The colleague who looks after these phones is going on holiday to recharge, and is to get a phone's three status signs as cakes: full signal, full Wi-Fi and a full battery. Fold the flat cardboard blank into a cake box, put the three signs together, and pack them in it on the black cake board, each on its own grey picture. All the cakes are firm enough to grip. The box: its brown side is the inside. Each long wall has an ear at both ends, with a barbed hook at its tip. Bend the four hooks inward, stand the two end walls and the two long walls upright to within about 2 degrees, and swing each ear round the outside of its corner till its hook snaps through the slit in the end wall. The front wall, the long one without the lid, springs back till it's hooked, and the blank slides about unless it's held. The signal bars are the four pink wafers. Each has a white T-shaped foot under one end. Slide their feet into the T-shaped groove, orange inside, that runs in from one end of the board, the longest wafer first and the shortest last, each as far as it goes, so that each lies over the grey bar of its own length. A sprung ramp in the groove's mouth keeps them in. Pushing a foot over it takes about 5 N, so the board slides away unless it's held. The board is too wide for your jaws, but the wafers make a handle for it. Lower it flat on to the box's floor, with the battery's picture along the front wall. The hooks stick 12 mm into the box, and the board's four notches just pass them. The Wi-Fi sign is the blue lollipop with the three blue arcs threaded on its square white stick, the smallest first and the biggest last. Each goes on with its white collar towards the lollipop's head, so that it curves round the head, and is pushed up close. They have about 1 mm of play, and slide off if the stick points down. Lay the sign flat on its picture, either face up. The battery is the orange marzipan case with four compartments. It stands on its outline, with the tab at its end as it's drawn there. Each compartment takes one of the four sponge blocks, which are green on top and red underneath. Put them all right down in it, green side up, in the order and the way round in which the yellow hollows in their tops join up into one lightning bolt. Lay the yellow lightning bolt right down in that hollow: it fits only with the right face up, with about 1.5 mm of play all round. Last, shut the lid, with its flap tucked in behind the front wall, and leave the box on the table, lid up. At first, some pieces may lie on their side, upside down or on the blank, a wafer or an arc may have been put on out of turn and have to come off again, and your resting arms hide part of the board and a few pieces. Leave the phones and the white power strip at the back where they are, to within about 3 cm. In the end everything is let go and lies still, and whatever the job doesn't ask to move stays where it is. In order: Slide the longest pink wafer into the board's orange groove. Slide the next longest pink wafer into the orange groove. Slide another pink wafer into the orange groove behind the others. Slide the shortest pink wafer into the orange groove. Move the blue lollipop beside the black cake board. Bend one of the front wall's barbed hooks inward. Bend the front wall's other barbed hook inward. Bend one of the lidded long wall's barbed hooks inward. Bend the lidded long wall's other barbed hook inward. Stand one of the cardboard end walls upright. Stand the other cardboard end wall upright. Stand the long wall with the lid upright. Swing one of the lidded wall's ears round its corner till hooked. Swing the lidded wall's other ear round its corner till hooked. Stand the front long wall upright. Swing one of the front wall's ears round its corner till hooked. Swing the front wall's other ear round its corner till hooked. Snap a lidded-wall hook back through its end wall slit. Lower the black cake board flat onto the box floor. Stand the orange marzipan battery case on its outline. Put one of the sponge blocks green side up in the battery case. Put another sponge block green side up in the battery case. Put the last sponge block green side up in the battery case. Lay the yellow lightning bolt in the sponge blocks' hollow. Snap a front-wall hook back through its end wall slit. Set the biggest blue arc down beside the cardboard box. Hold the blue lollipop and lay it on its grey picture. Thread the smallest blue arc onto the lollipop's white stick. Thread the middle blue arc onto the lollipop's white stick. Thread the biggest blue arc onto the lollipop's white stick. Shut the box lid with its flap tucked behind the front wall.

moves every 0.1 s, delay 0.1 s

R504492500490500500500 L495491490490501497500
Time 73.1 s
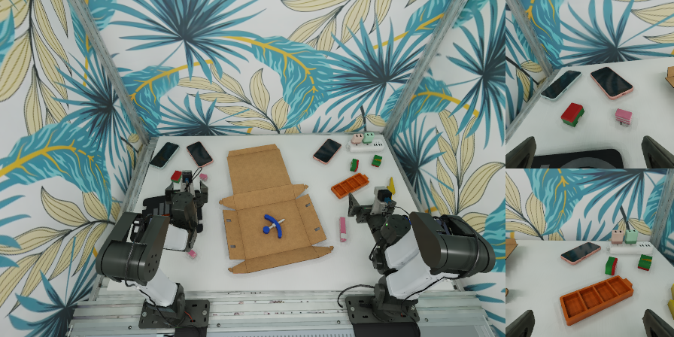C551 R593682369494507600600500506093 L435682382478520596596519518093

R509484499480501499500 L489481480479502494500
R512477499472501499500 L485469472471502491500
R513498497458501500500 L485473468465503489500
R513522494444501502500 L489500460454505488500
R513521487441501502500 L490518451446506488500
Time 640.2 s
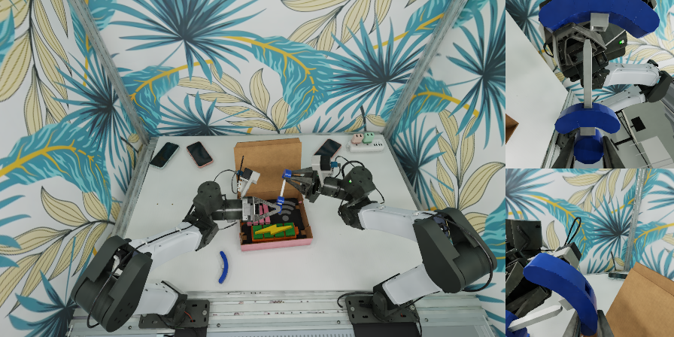C551 R520642359403485520521494597013 L515651336600499501500413450023

R501508501 L500501499499500501490
R501508501497501499500
R501508501497501499500 L500501499500500501504
R501508500
R500506500 L500500500500500500490
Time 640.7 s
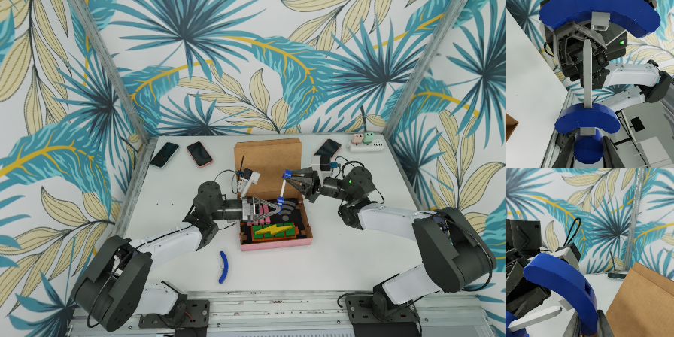C551 R520642359403485521522494597013 L515651336600499501500413451023

R500504501
R500502501 L500499500501500500504
hold
L500499500501500500490
hold
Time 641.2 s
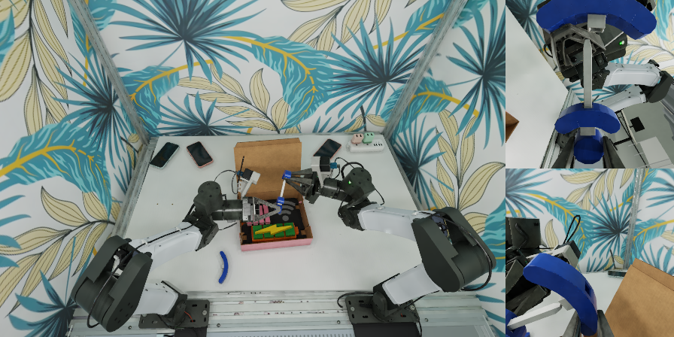C551 R520644359403486522522496597013 L515652336600499501500412452023

L500498500501500500504
hold
L500498500501500499490
L500497500
L500497500501500499504
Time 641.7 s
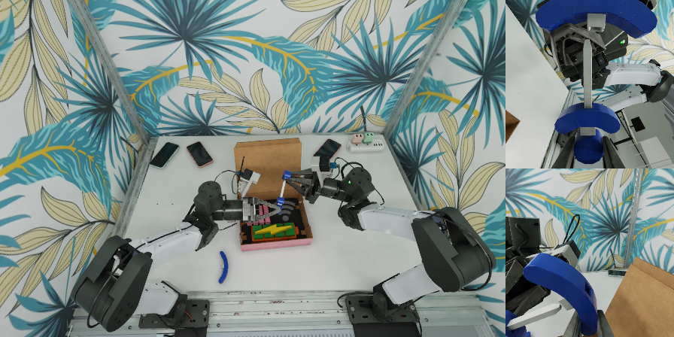C551 R520644359403486522522496597013 L515652336600500501501412452023

R500501500 L500497500
R501502501499500501500 L500498500501500499490
R501503501 L500498500
R501503500498500502500 L500498500500500500504
hold
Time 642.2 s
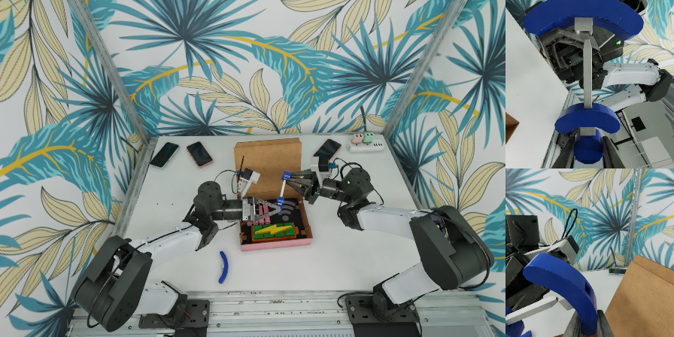C551 R520646360403487522522498597013 L515651336600499501500413451023

R501497499 L500500500499500500490
R502496500
R502496500 L500500500499500500504
R501497499
L500500500499500500490
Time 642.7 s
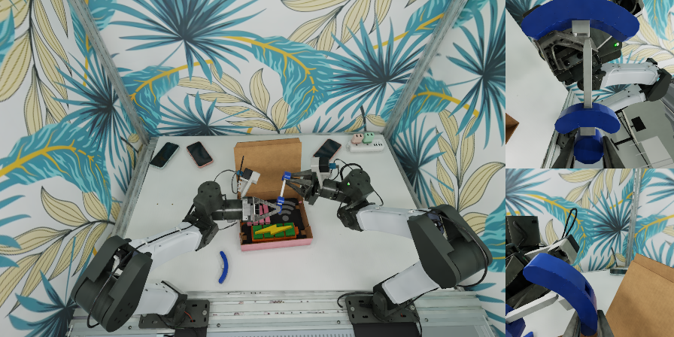C551 R520646360403486522522499598013 L515651336600499501500413451023

hold
L500500500500500500504
hold
R500499500 L500500500500500500490
hold
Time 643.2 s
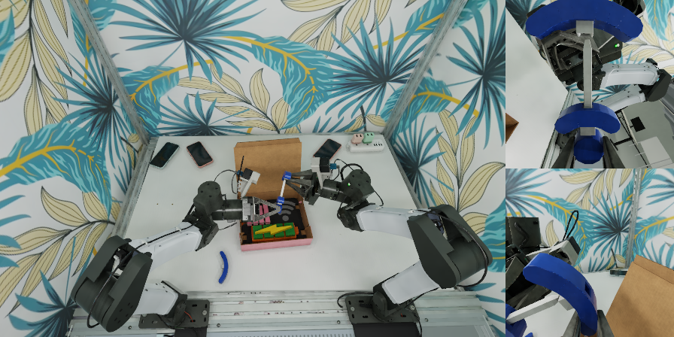C551 R520645359404485522522499598013 L515651336600499501500413451023

R500498500 L500500500500500500504
R500498499
R500498498 L500501500500500500490
R499499497
R499500495 L500500500500500500504
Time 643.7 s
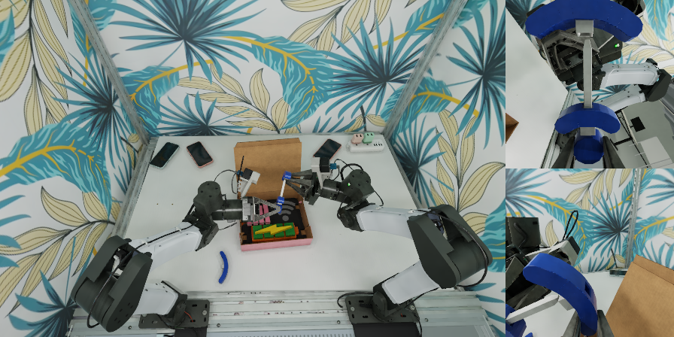C551 R520645359404485522522499597013 L515651336600499501500413451023

R499500494501500499500
R498499492 L500500500500500500490
R497498491
R498497492 L500500500500500500504
R498497493
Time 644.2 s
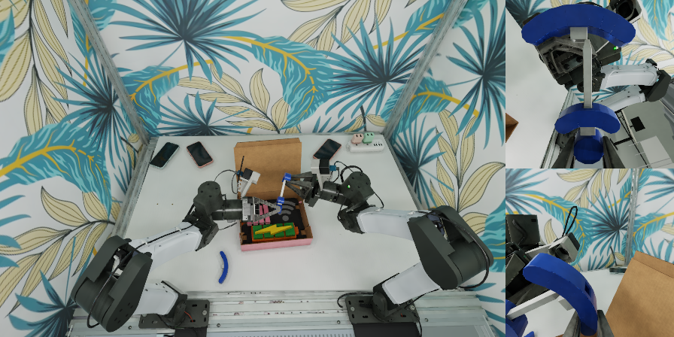C551 R521647359404486523523501597013 L515651336600499501500413451023

R497497493503498500500 L500500500500499500490
R497497493503498500500 L500500500
R497497493503498500500 L499500501500499500504
R498497493503498500500
R498497494503498500500 L499501500500500500490
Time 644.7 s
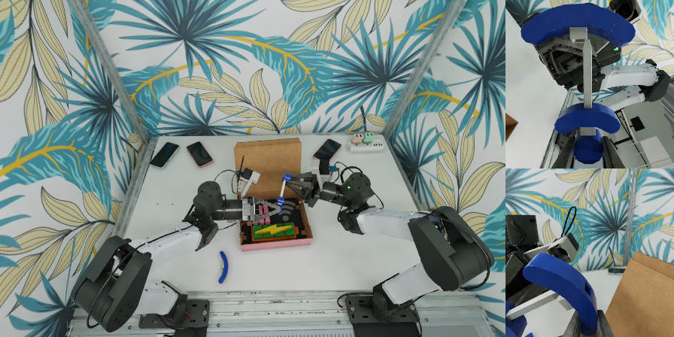C551 R521647359404485525525500597013 L515651336600499501500413451023

R498498495
R498499496 L500502501500499500504
R498499496
R499499497 L500502502500499500490
R499500497 L500502502
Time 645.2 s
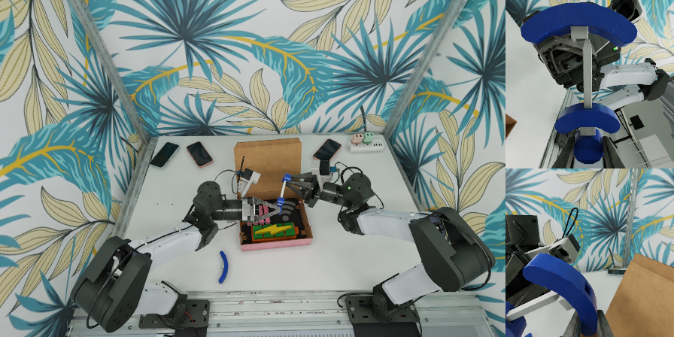C551 R520646358404485524525499597013 L515651336600499500499413451023

R499500497 L500502501500499500504
R499500497 L500502501
R499501498 L500502502499499501490
R499501498 L500502502
L500501502499499501504
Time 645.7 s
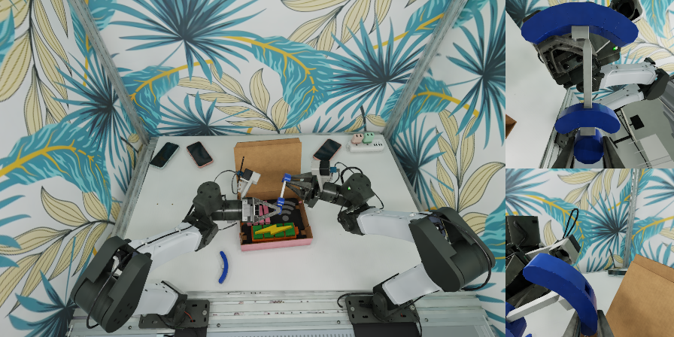C551 R520646358404484524525498597013 L515651335600498500499413450023

L500501502
L500501502500499501490
hold
R503499505 L500500501500500500504
R503498507499503500500
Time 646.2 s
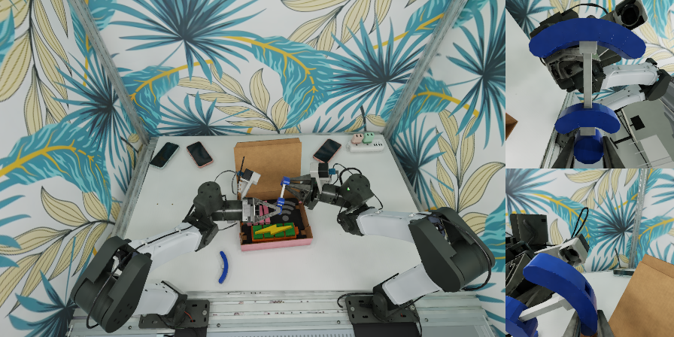C551 R519646356403485520520498598013 L515651336600499500499413451023

R503498507499503500500 L500500501500500500490
R502500503
R501500499 L500499501500500500504
R500501495
R499503492500502500500 L500499501500500500490
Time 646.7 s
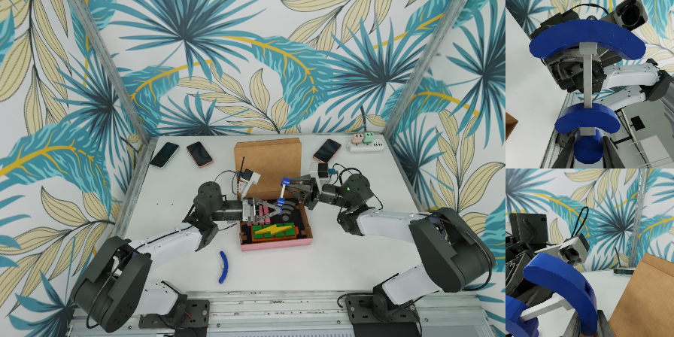C551 R519647355403486521521498598013 L515651336600499501500413451023

R497505489
R496506486 L500498501500500500504
R496507485
R496506486 L499499500500500500490
R499502493502503501500
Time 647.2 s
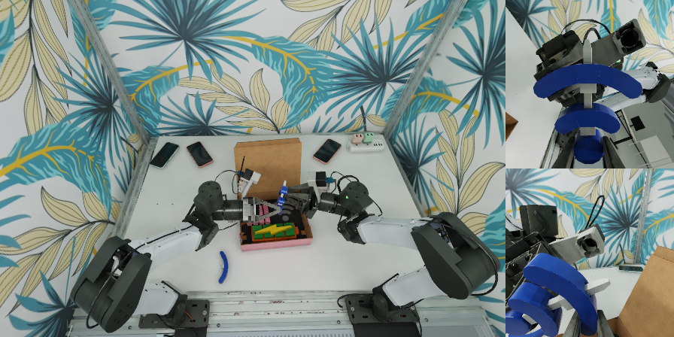C551 R518650349403487519519500598013 L516651336600500501500413451023

R500498499503503501500 L499499499501500499504
R502496502503503501514 L499499499
R502496502502502501509 L499499499501500499490
R501497502502502501500
R500497500 L500500499500500500504
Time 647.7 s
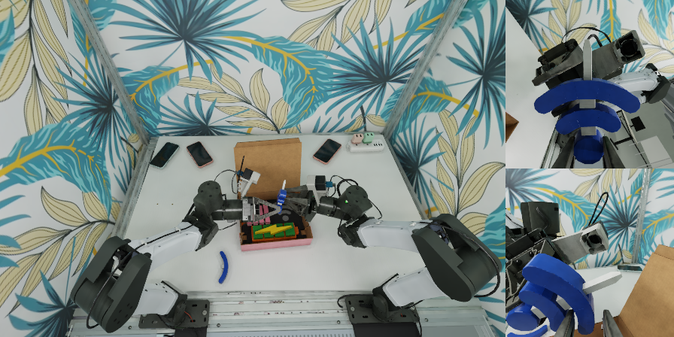C551 R517651348403487521521498598022 L515651336600499501500413451023

L501500498
L500501498500501500490
L501501498
L501501498500501500504
L500501498
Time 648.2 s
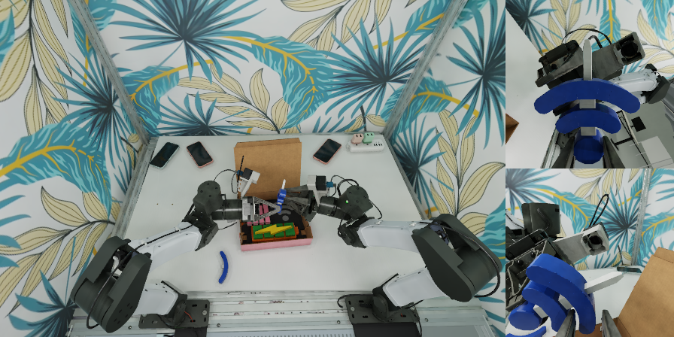C551 R517650348403486521522497598021 L515651336600499501500413450023

R510502498 L500501498499501500490
R519504495 L500502498
R535506492 L500502498499501500504
R544507489 L500502499
R533505493 L500502499500500500490
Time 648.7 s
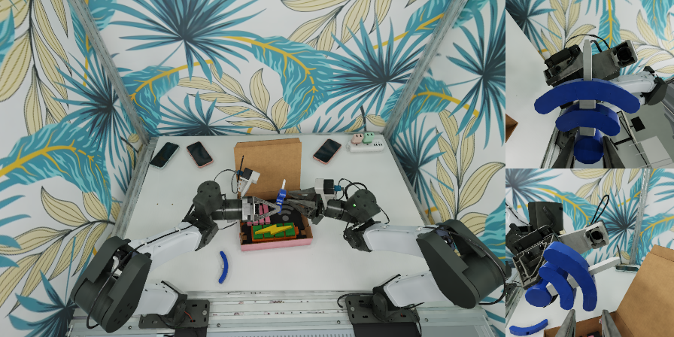C551 R524651346403486522523495597021 L515651336600499501500413451023

R515502494497498500500 L501502499
R502501496497497500500 L501502499500500501504
R501502499496498500500
R501505501495499500500 L500501500500500500490
R501505502495500500500
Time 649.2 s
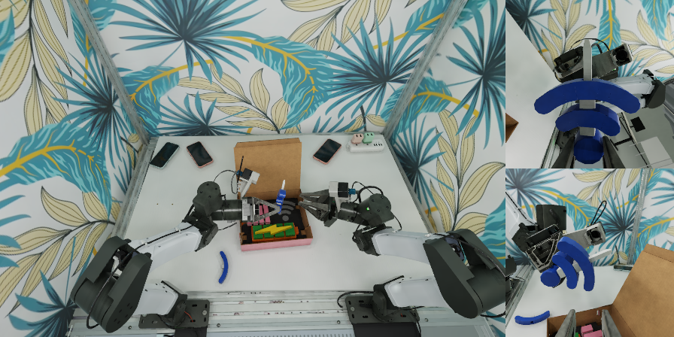C551 R531651344403485521522494597021 L515651336600499502500413451023

R501505503496500500500 L500501500500500500504
R501505503497500500500
R500504503 L500501500500500500490
R500502502
L500500500500500500504
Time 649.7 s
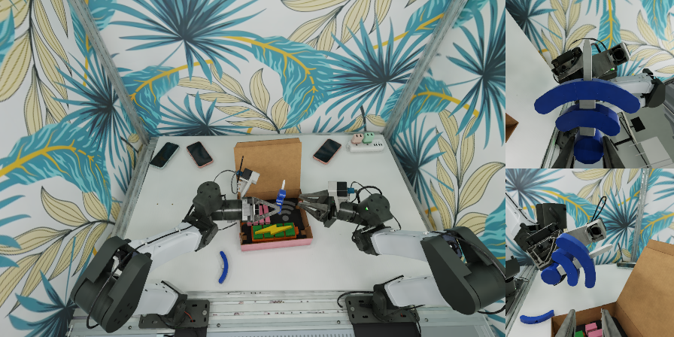C551 R530652345403486520521498598021 L515651336600499502500413451023

hold
L500500500500500500490
hold
L500500500500500500504
L486503500499497506500
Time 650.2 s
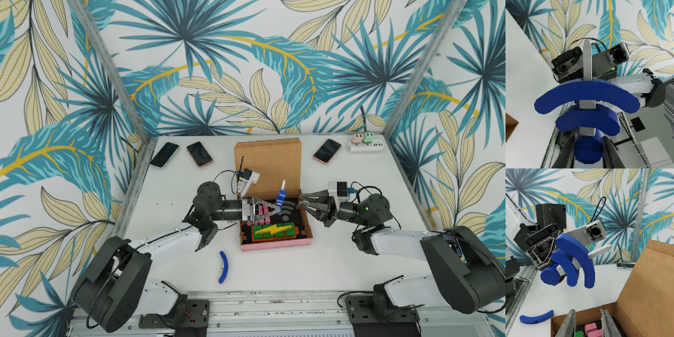C551 R530652345403486520521498598021 L515651336600499502500413451023

L472506501499493511500
L454510500498489518490
L444514499497487523490
R489506497495504494500 L435524497493485529504
R479512494489507488500 L429529494490484533500
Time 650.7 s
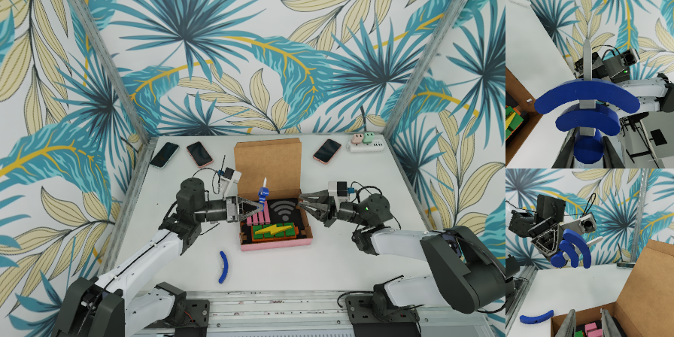C551 R530653345403486521521498598021 L500651338598513517520415451023

R461522489480512478504 L423534489487483536490
R451534490472518469500 L417536484486483538490
R450548496466523463505 L414534480486483538504
R459561500465526458500 L416532475486484537500
R471563503468527459500 L421531473485486536490
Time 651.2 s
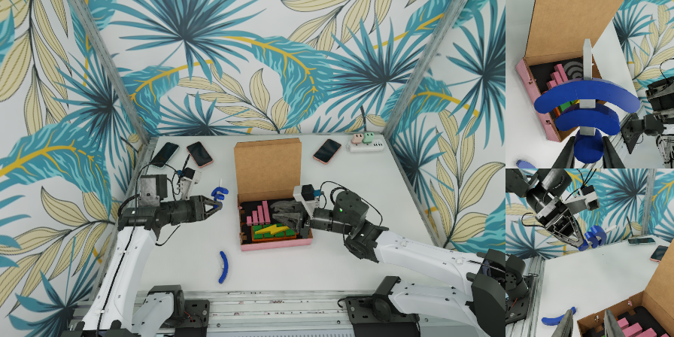C551 R510654335404514526528515595027 L468658342574552543566430472023

R478556501471525462500 L425529474485487534490
R483544499476522468500 L425525478487487534504
R485533497479520472500 L424521482489486534500
R486527495481518476506 L422518485490485534490
R485523492482516478506 L420516488491484534490
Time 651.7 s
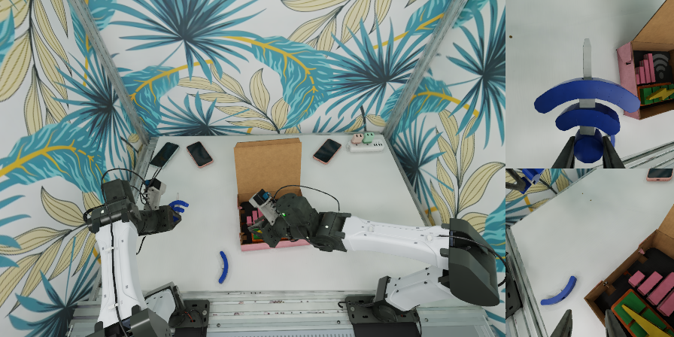C551 R495671333427561532556525579029 L436669337532582547593463501023

R486521490484514479500 L428512491492486530504
R487519489484512480500 L437509494494488527500
R489518488485511481500 L460505496496493517490
R490516488486511482500 L479503496497496510490
R491516487486510482500 L492502496498499504504
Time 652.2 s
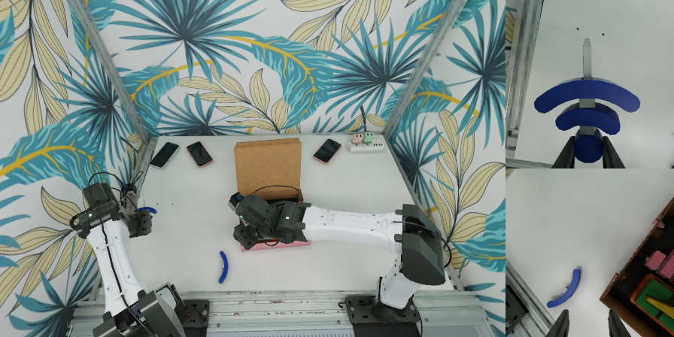C551 R485679331448581527572525565033 L412673335495590543598496519023

R492515486487509483500 L498502496
R494514486487508483505 L500502496498500500490
R495513485488507484505 L501502496
R496512485488506485500 L502502496498500499504
R497512484488505485500 L502502496
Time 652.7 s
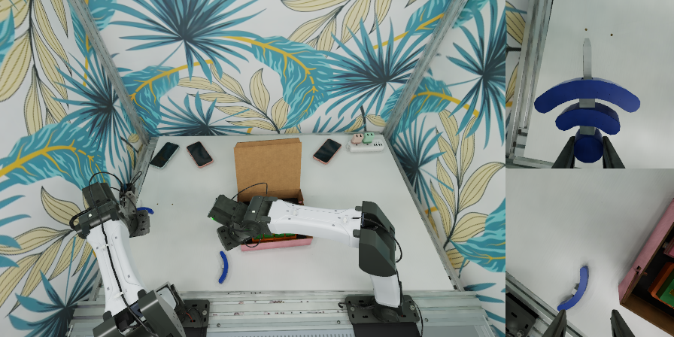C551 R477684329465592519582521553037 L410673335492590542598500519023

R498511483488505486500 L502502497499500498490
R498510483489504486500 L502501497
R501511483490503487500 L502501498499500499504
R502512483490503487500 L503500500
R506520484491502485500 L502500501500500499490
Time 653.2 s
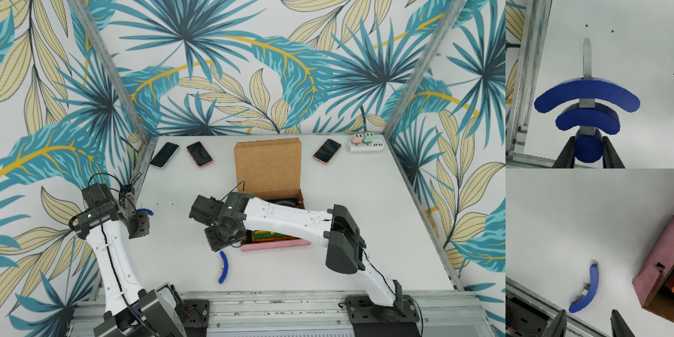C551 R471687327476597510587516546037 L410673333492591541598499520023

R507528486491502484500
R511539486492501482500 L501500501501500499504
R513546487492500481500
R513532488494499485500 L501499501501500500490
R511516489496499490500 L501500501
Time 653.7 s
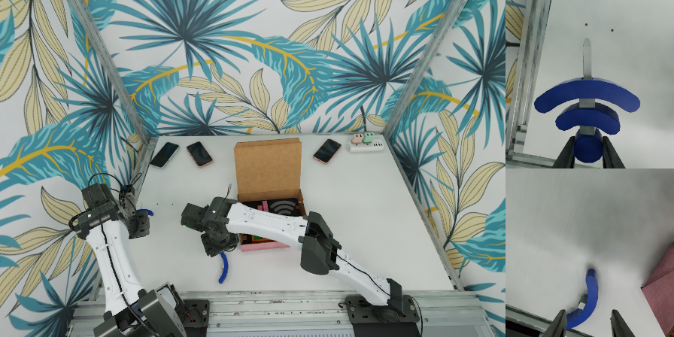C551 R470700326492600503591506542037 L410673333493591541598499520023

R510501490497499494500 L501500501501500500504
R507494492498499496500
R506494492498499497500 L500498502501500500490
R506497492498499497500 L500498502
R507501492498499496500 L499498502501500500504
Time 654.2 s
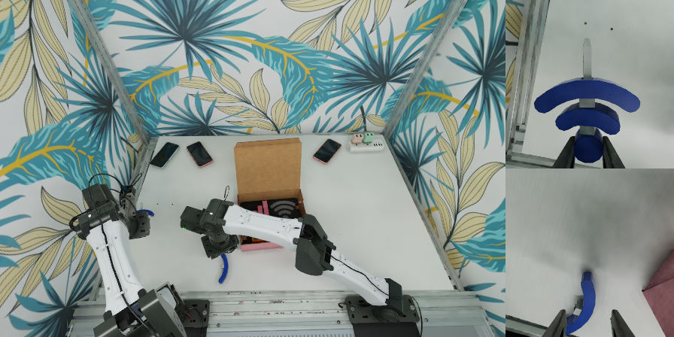C551 R471702325495600501591504542037 L411674333493591540598499520023

R505501494499499497500 L499498501
R503501496 L499498501501500500490
L500498501
L500498501500500501504
R499501501 L499498501
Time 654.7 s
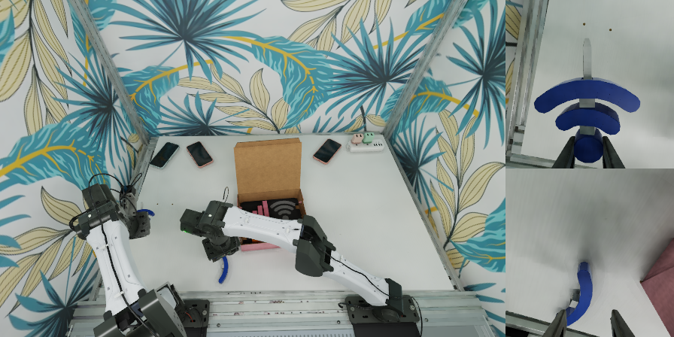C551 R472702323499600500590501543037 L411674333494591541598498519023

R499501501 L499498501
R499501501 L498498500500499501490
L498498500
L498498500500499501504
L498498500
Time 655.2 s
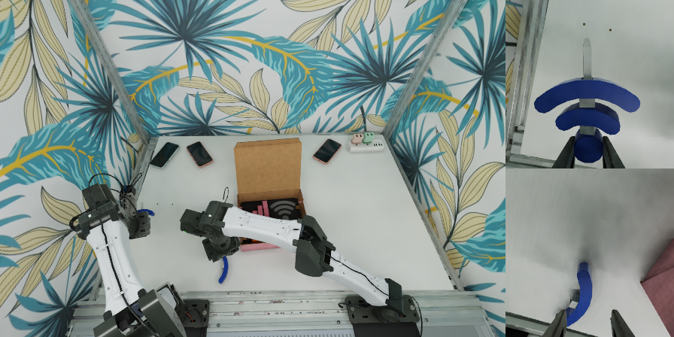C551 R473702323499600500590501543037 L411674333494591541598498520023

L498498500500500501490
L498499500
L499499500500500501504
hold
hold
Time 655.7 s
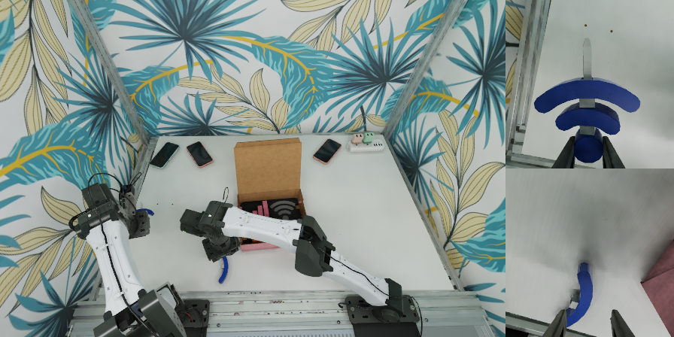C551 R472702323499600500590501543037 L411673333493591541598499520023

L500500500500500500490
hold
R498508501 L500500500500500500504
R497517500500499500500
R498521499
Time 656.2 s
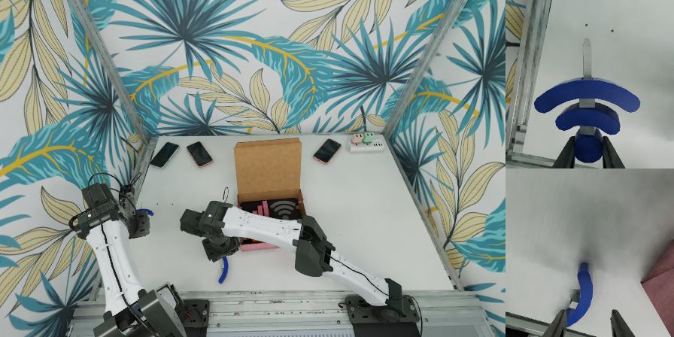C551 R472703323498600500590502543037 L410673333493591541598499520023

R500525499 L500500500500500500490
R500522499
R500519499 L500500500500500500504
R501514499
R502509499 L500500500500500500490
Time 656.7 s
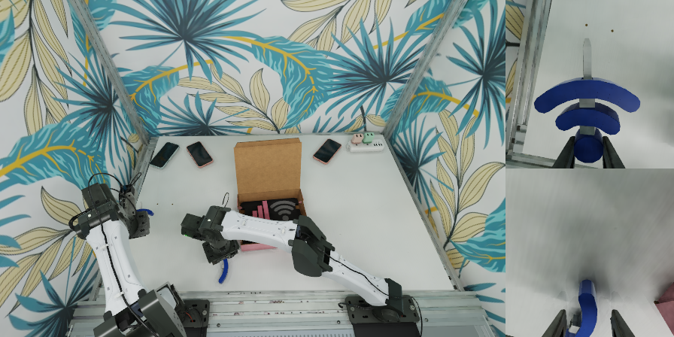C551 R471709323499600500590501543037 L410673333493591541598499520023

R502505499
R501503499 L500500500500500500504
R502503499
R503503499 L500500500500500500490
R503503499
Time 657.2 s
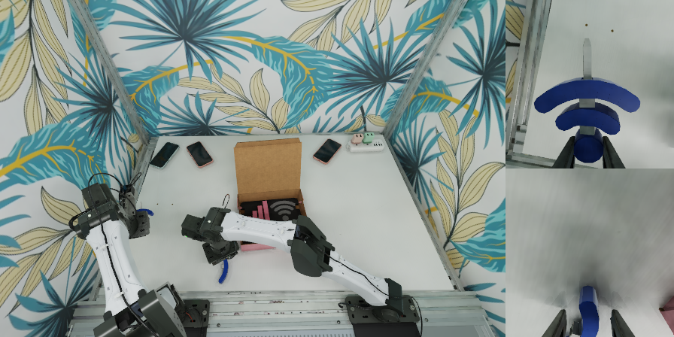C551 R471711323498600500590502543037 L410673333493591541598499520023

R503502499 L500500500500500500504
hold
L500500500500500500490
hold
L500500500500500500504
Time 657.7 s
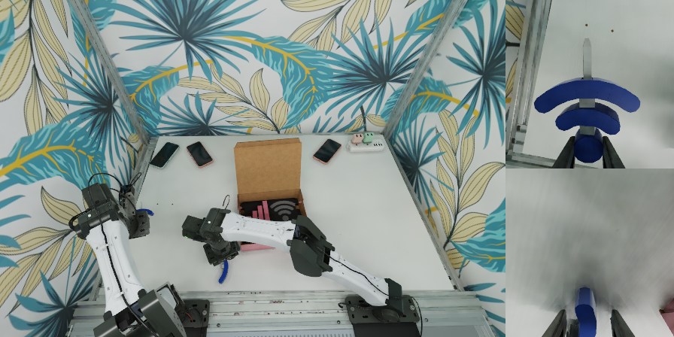C551 R472712323499600500590501543037 L410673333493591541598499520023

R500499500500499501485
R500499500500499501486
R499497500500500501493 L500500500500500500490
R499495501
R499495500 L500500500500500500504
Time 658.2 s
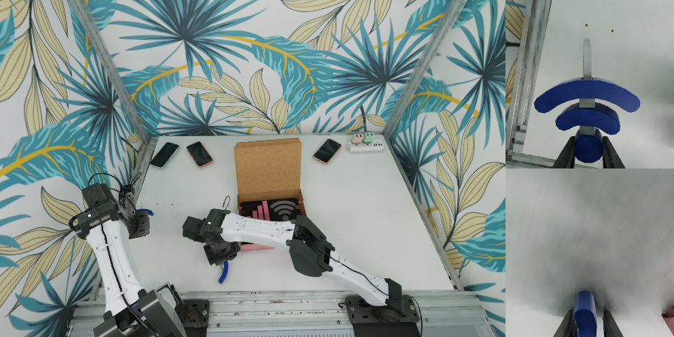C551 R472713323499600500590501544024 L410673333493591541598499520023

R499495501
R499495501501500501484
R499495501501500501484 L500500500500500500490
R499496501500500501494
R499496500500500501495 L500500500500500500504
